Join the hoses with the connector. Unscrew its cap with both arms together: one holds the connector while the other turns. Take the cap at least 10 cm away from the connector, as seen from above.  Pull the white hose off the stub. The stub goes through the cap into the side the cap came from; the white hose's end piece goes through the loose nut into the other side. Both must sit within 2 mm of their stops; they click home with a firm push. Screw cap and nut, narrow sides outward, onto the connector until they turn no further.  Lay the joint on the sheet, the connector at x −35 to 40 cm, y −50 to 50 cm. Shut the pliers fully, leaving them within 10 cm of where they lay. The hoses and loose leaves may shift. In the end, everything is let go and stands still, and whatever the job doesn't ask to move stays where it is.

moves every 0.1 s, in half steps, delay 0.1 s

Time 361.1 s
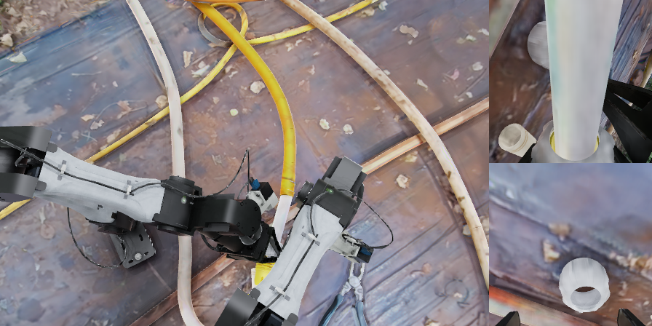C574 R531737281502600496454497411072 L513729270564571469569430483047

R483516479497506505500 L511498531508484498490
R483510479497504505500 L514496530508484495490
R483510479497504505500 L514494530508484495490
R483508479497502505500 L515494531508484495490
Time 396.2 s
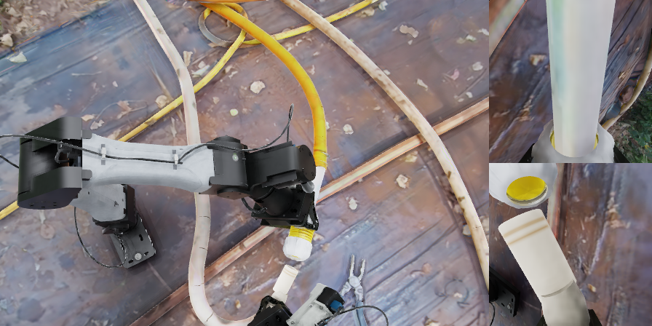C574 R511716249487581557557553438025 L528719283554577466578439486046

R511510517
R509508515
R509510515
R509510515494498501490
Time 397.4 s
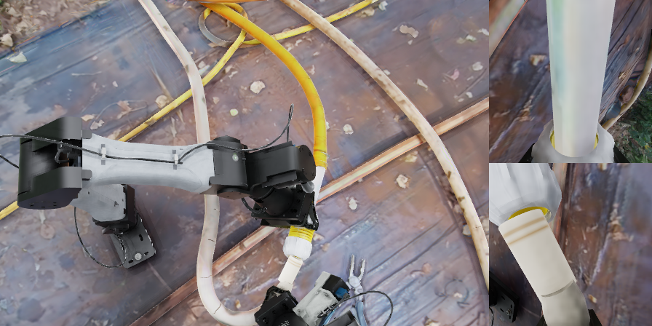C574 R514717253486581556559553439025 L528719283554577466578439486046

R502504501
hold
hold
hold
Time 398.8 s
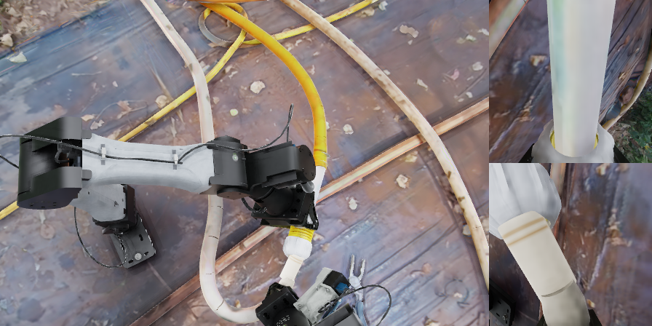C574 R515718255487582555560551438025 L528719283554577467578439486046

R487520498498498506490
R485520497498498506490
R487518498495496508490
R488514500492494509490
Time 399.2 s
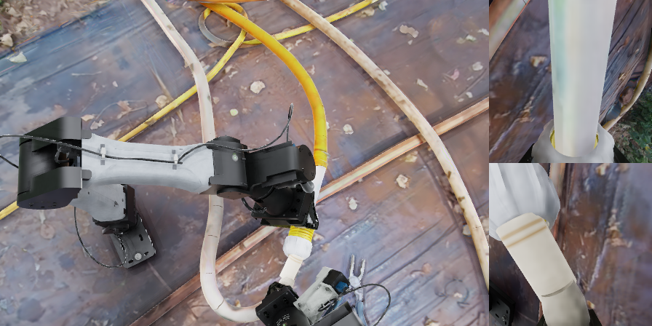C574 R515718255487583555560551438025 L528719283555577467578439486046

R491508499489494510490
R494502498487492508490
R497500498487492506490
R498500496486490503490
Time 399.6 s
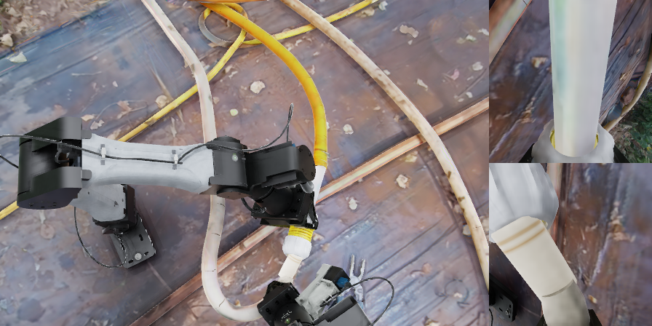C574 R514719255482584551558551436025 L528719283554577468578439485046

R499498497487490501490
R499498497487488501490
R499500497489488502490 L502498497
R501500498489488502490
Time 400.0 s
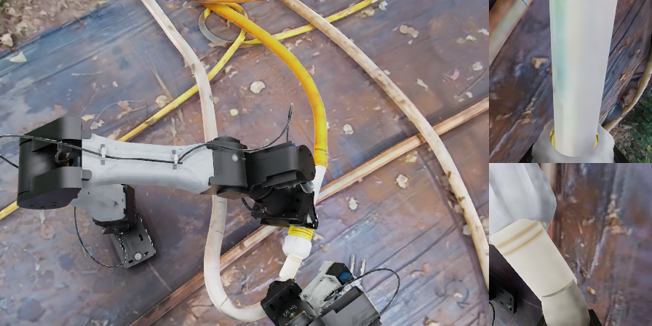C574 R514718255478587544557548433025 L528719283554577468578439485046

R501498498489486502490 L502498497
R501498498488486500490 L501498496
R502498501488484500490 L502498497
R502498501488484500490 L502498497
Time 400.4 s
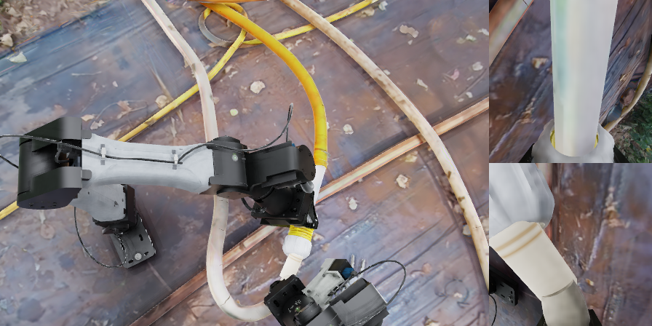C574 R515716255474589538556546431025 L528719283554577468578439486046

R503498502490484501490 L501498496
R503496502490484501490 L501498496
R504496505490484501490 L501498496
R506496506491484499490 L501498496
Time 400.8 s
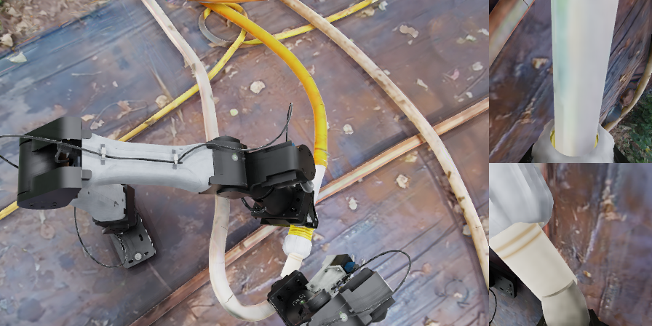C574 R515715255470590530557542429025 L528719283555577468578439486046

R506496506491482499490 L501498496
R506496509491482499490 L501498496
R506496509491482499490 L502498494
R508496510493482500490 L502498494
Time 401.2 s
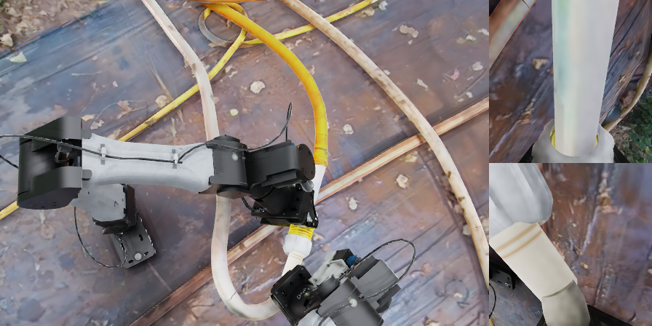C574 R516713255467592522558538428025 L528719284555577468578439486046

R506500509497484498490 L502498494
R505504510501486498490 L501498496
R503506509502486497490 L501498496
R503506509504488498490 L502498494
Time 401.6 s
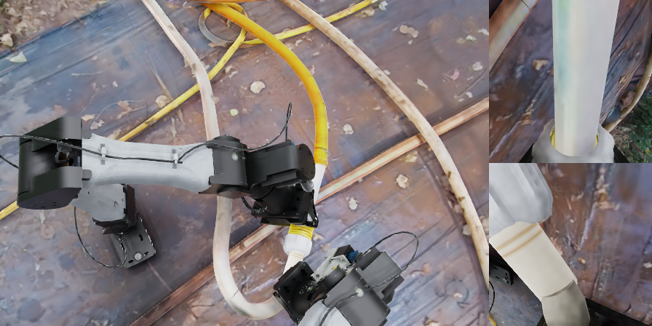C574 R516712255466592518559536428025 L528719284555578469578439486046

R503506509504488498490 L502498494
R503506509504488498490 L502498494
R502506508504488498490 L502498494
R502506508504488498490 L502498494
R502506508504488498490 L502498494
R501504506504488498490 L502498494
R500504500504488498490 L502498494
R498502492505488496490 L501498496
R494500484504488498490 L501498496
R492500476504490498490 L501498496
R487498468504488498490 L501498496
R485500464508490495490 L499498497
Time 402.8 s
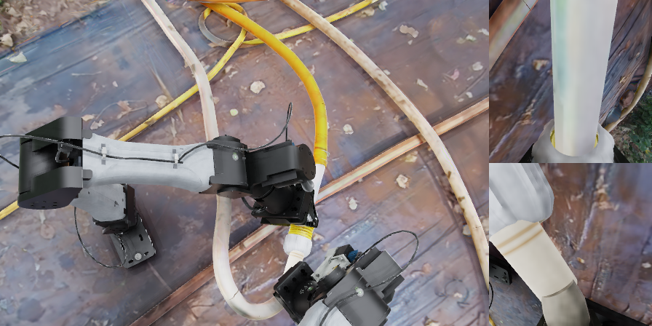C574 R516712254466592518560536428025 L528719284555578468578439487046

R481506459509492497490
R481514464517498492490
R481520466524502489490 L502498504
R479522470526504489490 L503500507
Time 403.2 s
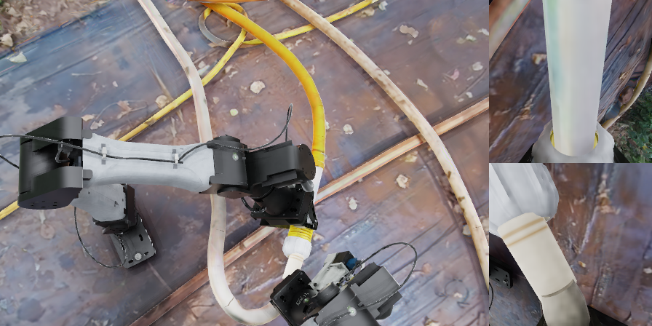C574 R516712253470591528560540431025 L528719283554577466579440488046

R477524473525504490490 L503500507
R476524478524504492490 L503498507
R477524480523506494490 L504500505
R479524484526508493490 L503498507
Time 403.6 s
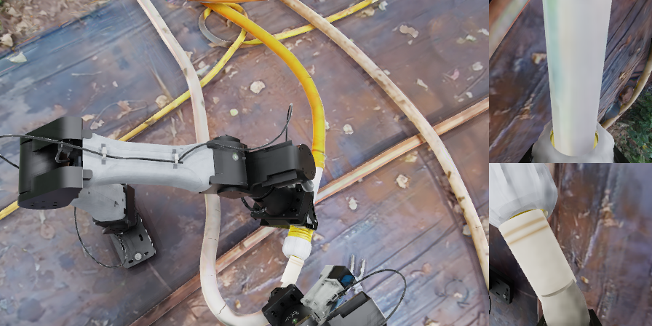C574 R515714252479588543560546435025 L528719283554577466579440488046

R479524484526508493490 L501500506
R480518487518506498490 L502500504
R482512488509502501490 L502500504
R485510490 L501500506
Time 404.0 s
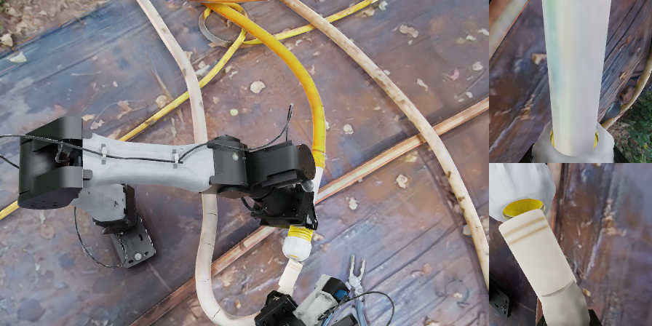C574 R514716251486583554560550438025 L528719283554577466578439487046

R487510491 L501500506
R485510490
R486510489
R489508491
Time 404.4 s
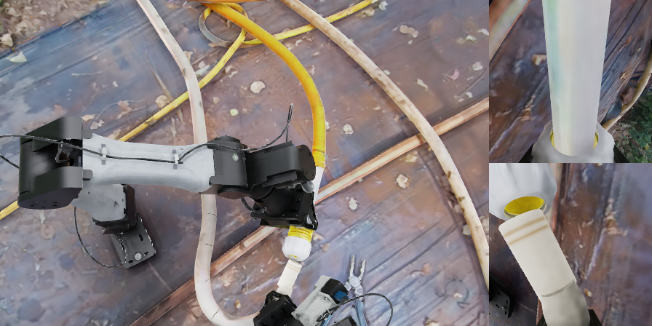C574 R513717251486582555560551438025 L528719283554577466578439486046

R494506494
R496504495
R498504496
R499502497
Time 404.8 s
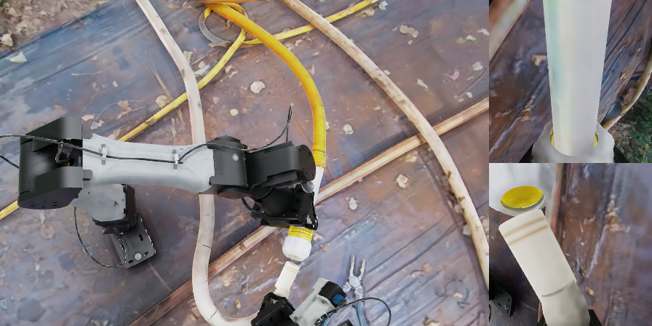C574 R512717250485582556559553439025 L528719283554577466578439486046

R499502497
hold
hold
hold
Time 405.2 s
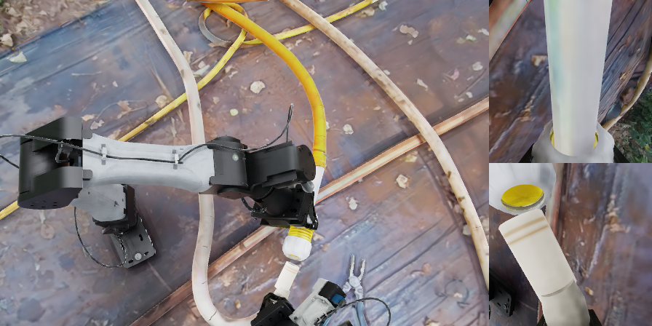C574 R512717250485582556560552439025 L528719283554577467578439486046

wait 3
R502502501
R502502504
R505504508
R504504512
R506504516499502502490
R506504520498504503490
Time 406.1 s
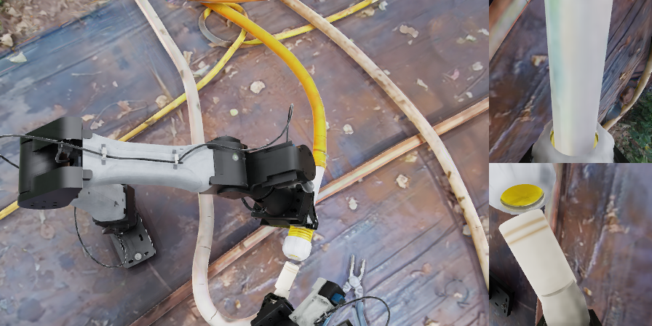C574 R512717250486582555561552439025 L528719283554577467578439486046

R506504523498506506490
R507500526500506507490
R505498522502506508490
R504496519503506507490
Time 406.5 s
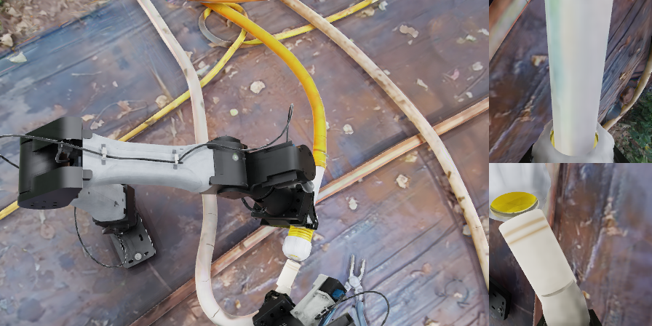C574 R513719251486583554560550438025 L528719283554577467578439486046

R505492518502504504490
R505492518503504502490
R505492518503504502490
R505492518503504502490
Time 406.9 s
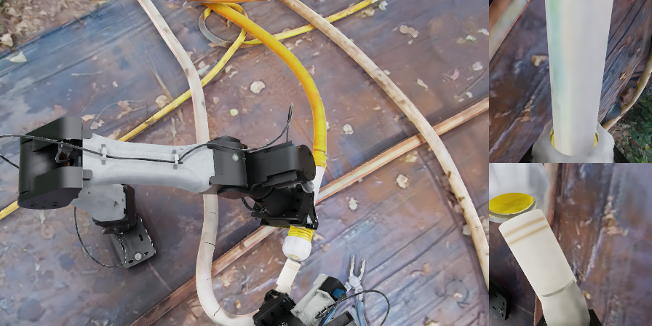C574 R513719252486583553560550438025 L528719283554577467578439486046

R503492514504504505490
R504490512
R505488510
R503488509
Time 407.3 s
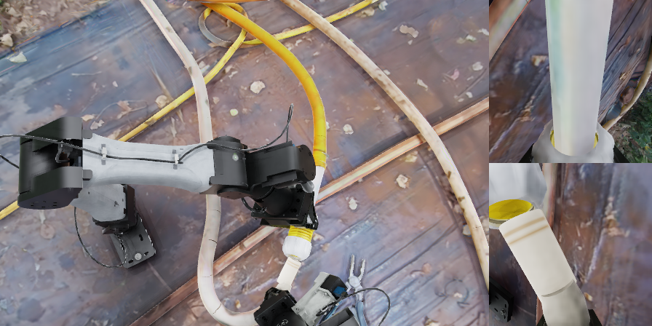C574 R513720253485583553558551436025 L528719283554577467578439486046

R502492508
R501494506
R499496504
hold
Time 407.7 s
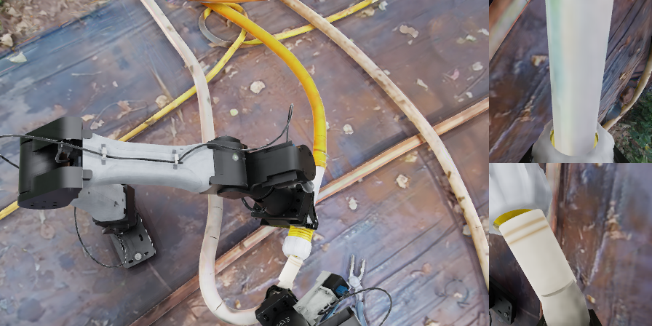C574 R514719253485583554557552437025 L528719283554577467578439486046

hold
hold
hold
hold
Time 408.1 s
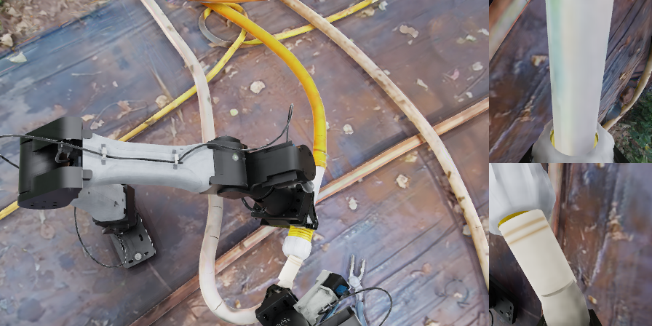C574 R514718254485582555557552437025 L528719283554577467578439486046

hold
R500502500499498497490
R499502502
R496504502499496497490
R494508501
R496510499
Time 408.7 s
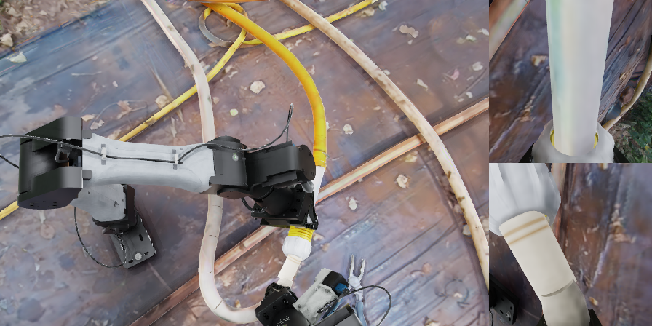C574 R514718255485582555558553438025 L528719283554577467578439486046

R494514498
R492516497
R491518496
R491518496493498503490
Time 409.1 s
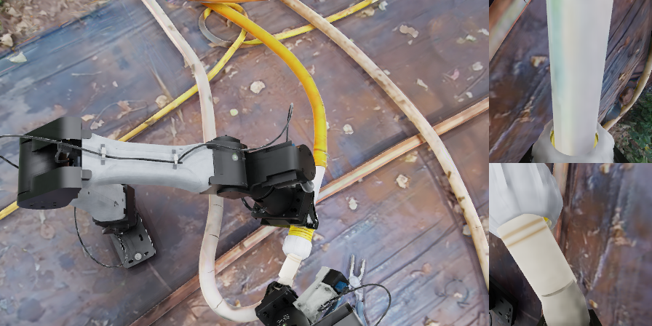C574 R514718255486582556559552439025 L528719283555577467578439486046

R491516496490496505490
R492512497486494507490
R497506498484494506490
R501504496483492504490
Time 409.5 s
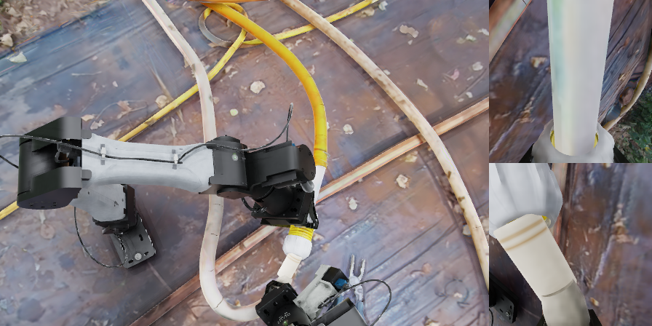C574 R514719255483583553558552438025 L528719283555577467578439486046

R501502496484492502490
R501500496484490502490
R501500496484490502490
R502500497486488500490
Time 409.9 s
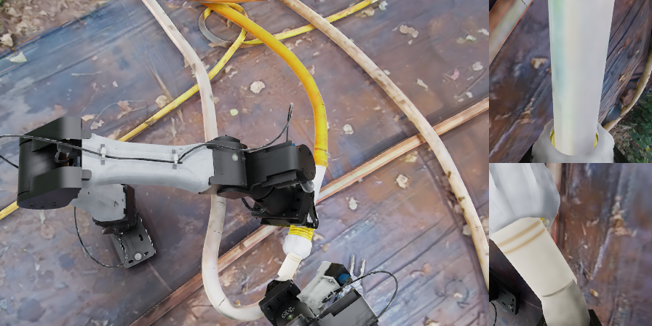C574 R514718255478586547557550435025 L528719283555577468578439486046

R502500497486488500490 L501500496
R502500497486486500490 L501500496
R504500498487486498490 L501500496
R504500498487484498490 L501500496
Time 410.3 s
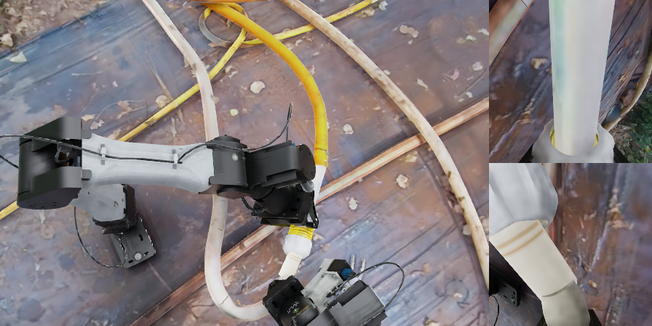C574 R514716255474588540556548432025 L528719283555577468578439486046

R503500499487484498490 L499500494
R504500501487484498490 L501500496
R504500501487484498490 L499500494
R505498503487484498490 L499500494
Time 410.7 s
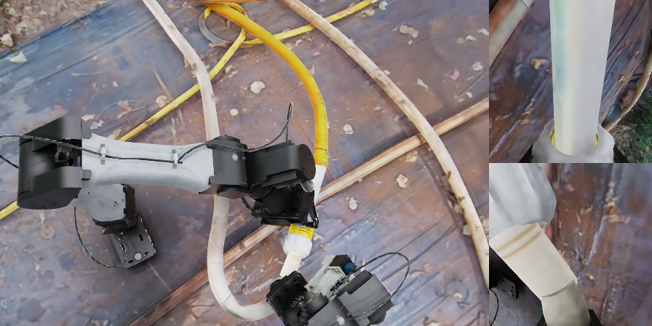C574 R515715255471590533557544430025 L528719284555577468578439486046

R505498503487484498490 L499500494
R506498506487484498490 L499500494
R506498506488482500490 L501500496
R507498507488482500490 L501500496
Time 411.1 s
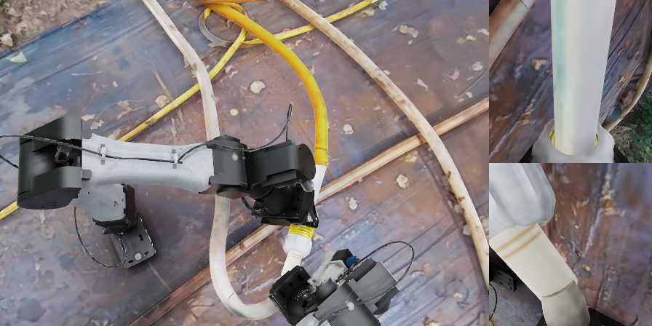C574 R515713255468591525558540429025 L528719284555577469578439486046

R508498510489482498490 L501500496
R506502509495484497490 L499500494
R506504509498486496490 L499500494
R505506508501488496490 L499500494
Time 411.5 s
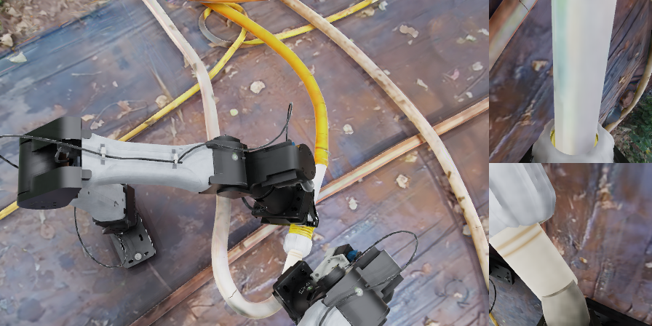C574 R516712255465592518559537428025 L528719284555578469578439486046

R505508508502488497490 L499500494
R505508508503488495490 L499500494
R505508508502488497490 L499500494
R505508508502488497490 L499500494
R505508508502488497490 L499500494
R502506504503488495490 L499500494
R501506498503488495490 L499500494
R499504490502488497490 L501500496
R496504483502488497490 L501500496
R493502474502488497490
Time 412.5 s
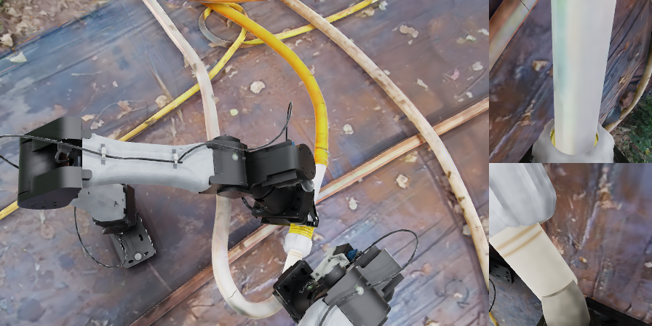C574 R516712255465592518559537428025 L528719284555578469578439486046

R490500467503488495490
R486502462506490494490
R484508459506494494490
R483518463515498491490 L501498506
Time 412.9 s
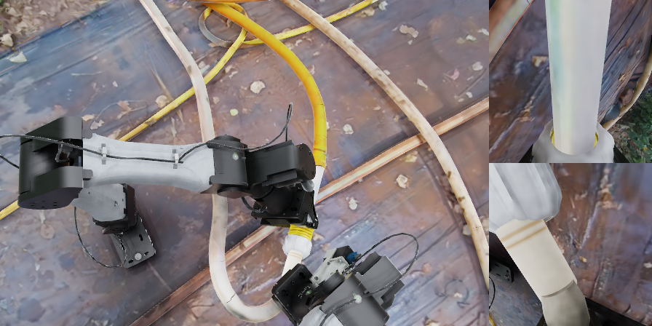C574 R516711254466592521560538430025 L528719283554577466579439488046

R483522463520502487490 L503500507
R481526466523504486490 L503500507505500496490
R482526469522506488490 L502500508507500497490
R482528472518506490490 L502500508507500497490
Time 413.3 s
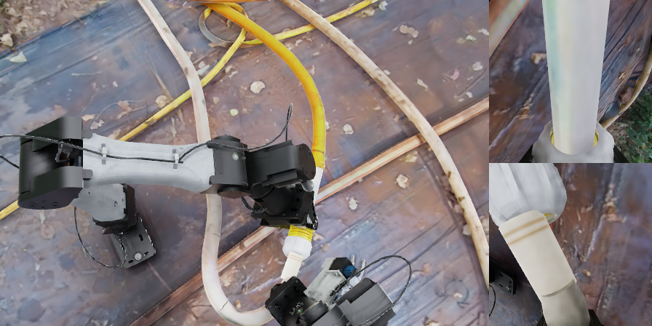C574 R515712253474589538561545435025 L528719283554577465579439488046

R481528474517508492490 L502500508507500497490
R482528476520508491490 L501500506
R483530479520510491490 L501500506
R484524480512508496490 L501500506
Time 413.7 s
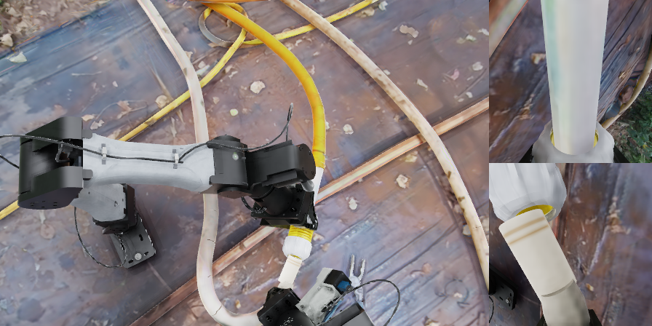C574 R514715252482584551561550439025 L528719283554577465578439487046

R486520481504506501490 L501500506
R489516483 L501502506
R489518483 L499502504
R489518483 L499502504
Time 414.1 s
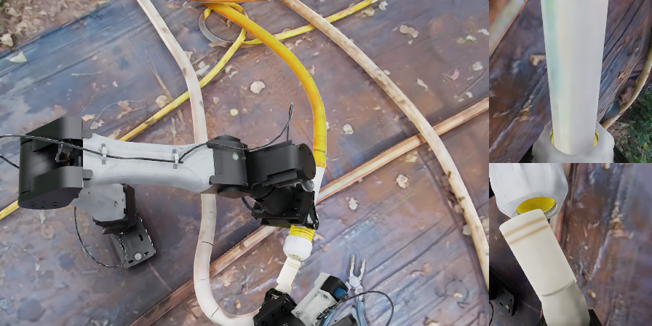C574 R513715252485581556561552440025 L528719283555577466578439486046

R489518483495502504490 L498502503
R494514487
R498512489
R498510489
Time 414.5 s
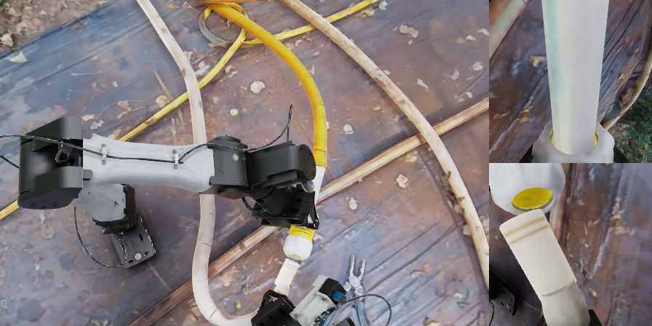C574 R512716251484581557560553440025 L528719283555577467578439486046

R498508492
R500504493
R502504494
R502504494
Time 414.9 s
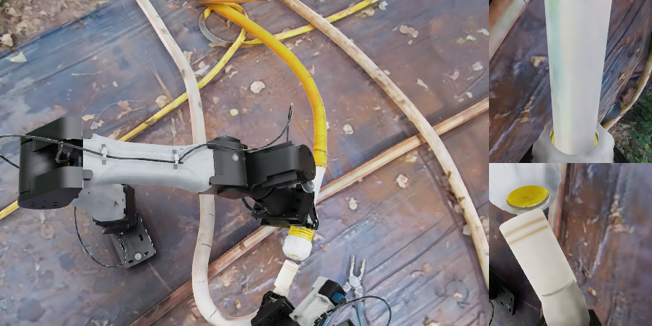C574 R512717251484581556559554440025 L528719283554577467578439486046

R503504495
R502504497
R502502497
R502502497
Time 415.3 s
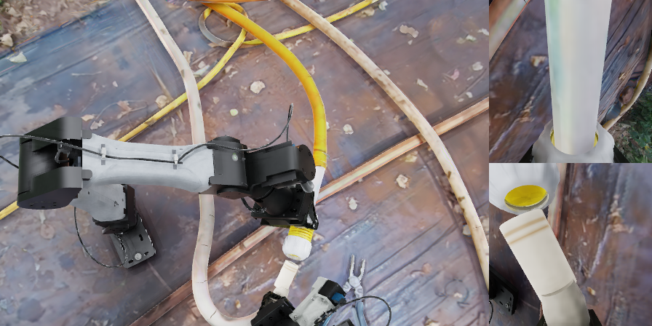C574 R512717251484581556559553440025 L528719283555577467578439486046

R503504499
R504504505499502497490
R503504509
R505506515500504500490
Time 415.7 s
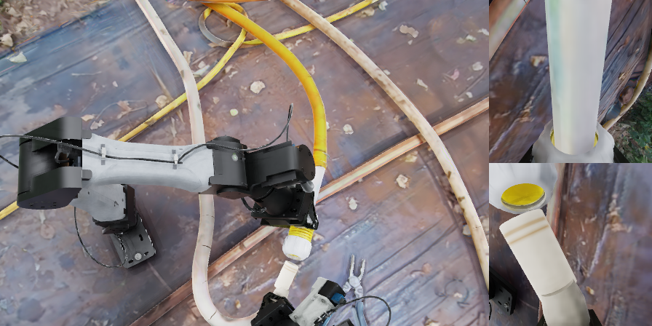C574 R512717250485582556560552439025 L528719283555577467578439486046

R505504515
R502504518499508504490
R500504522501508506490
R499502523503508507490
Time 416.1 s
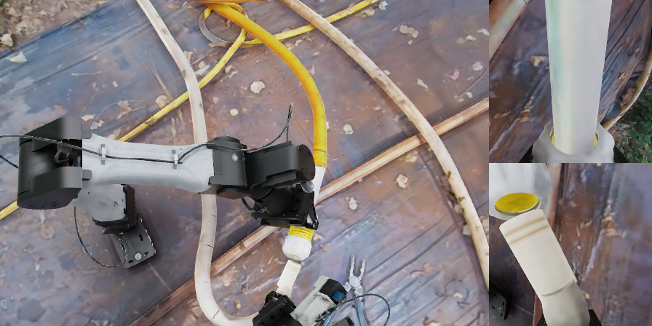C574 R514718251488583555561550439025 L528719283555577467578439486046

R495502518503508509490
R494500517503506509490
R495498516503506509490
R495498516503504509490
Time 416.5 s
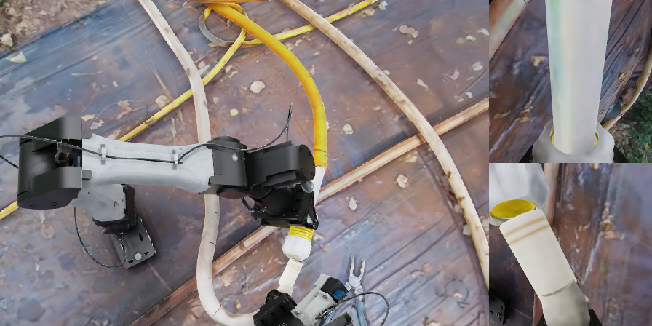C574 R514719252489583554561549437025 L528719283555577467578439486046

R495498516505504508490
R495498516505504508490
R496498514505504508490
R495498511505502508490
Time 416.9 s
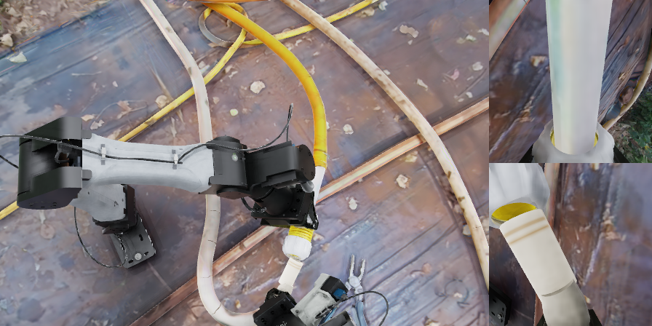C574 R514719252489583554560549437025 L528719283555577467578439486046

R496498509503502507490
R497496508504500505490
R498494506
R498494506
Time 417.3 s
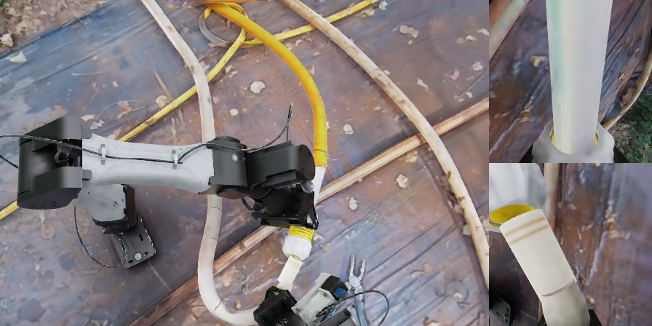C574 R514719253487583555557551436025 L528719283555577467578439486046

R499494504
R501496503
R501496503
R502496501
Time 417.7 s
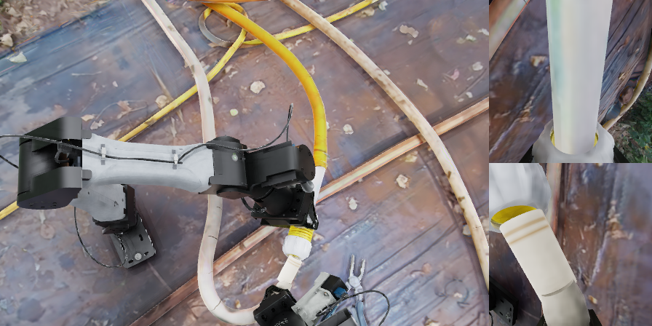C574 R513719253486582555556552436025 L528719283555577467578439486046

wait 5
R502498501
R502498504501498496490
R501498506
R502498508503498495490
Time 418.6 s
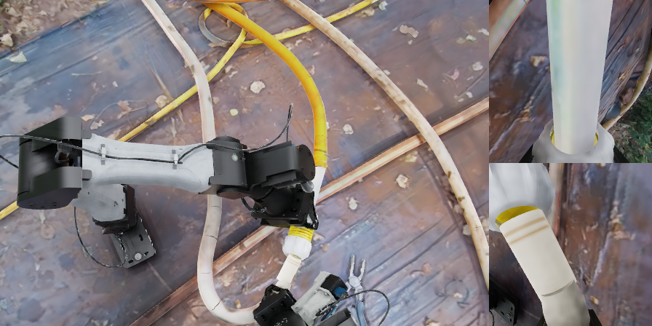C574 R513719254486582556557553437025 L528719283555577467578439486046

R500502507
R497504505
R493508503
R493512500
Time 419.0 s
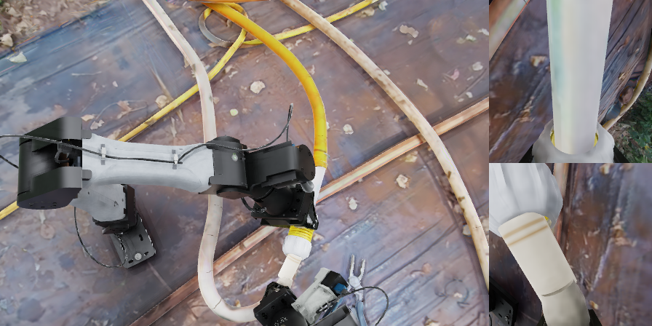C574 R514718255487581557559552439025 L528719283555577467578439486046

R491514499496502502490
R491514499495500504490
R491512499491500506490
R494508501488498507490
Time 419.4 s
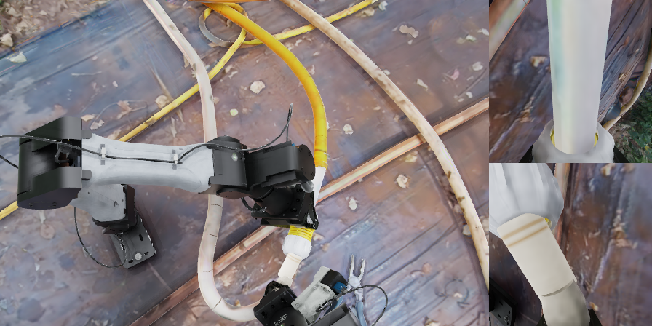C574 R514718255487581557560552439025 L528719283555577467578439486046

R497504501486498507490
R503498499485496505490
R506498499484496502490
R506496499484494502490
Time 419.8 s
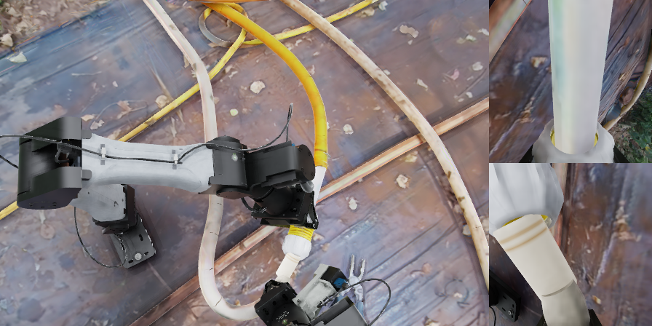C574 R513718256482583553557553437025 L528719283555577467578439486046

R506496499486492500490
R507496500486492500490
R507496500485490497490
R507496500485490497490
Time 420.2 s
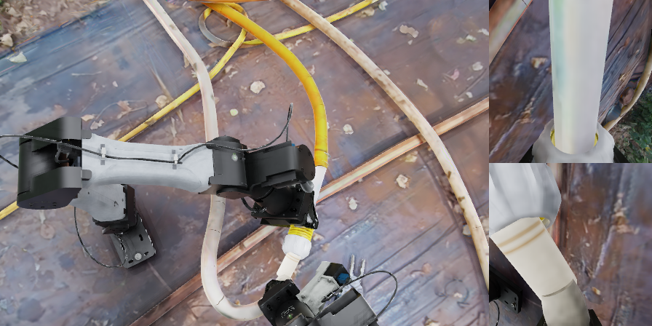C574 R513717255477585547556551434025 L528719283555577468578439486046

R509496501485490497490
R509496501487490498490
R508496503488488497490
R508496503488488497490
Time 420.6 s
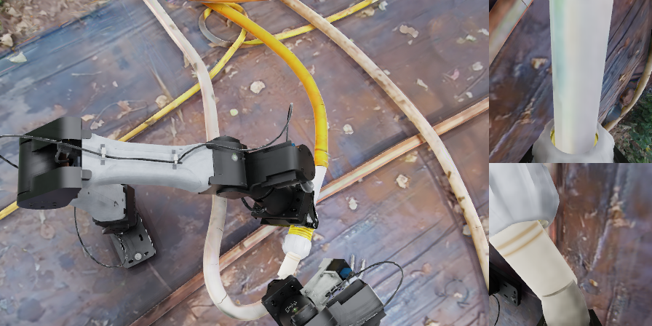C574 R514716255474588540556548432025 L528719283555577468578439486046

R509494504488486497490
R508494505487486498490
R510494507488486497490
R509494508488486497490
